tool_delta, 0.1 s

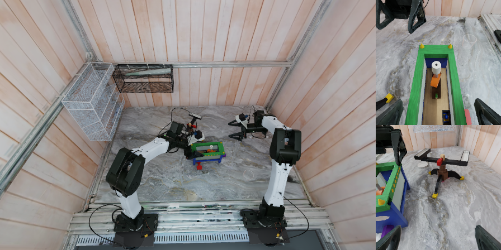R 253 758 575, -94 30 13, 14 3 99, 92. L 65 744 442, 87 49 5, 7 -3 -100, 92. Camera 880, 0 78 63, 100 0 0

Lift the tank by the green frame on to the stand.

R500500500500500500501 L495496502503498501501
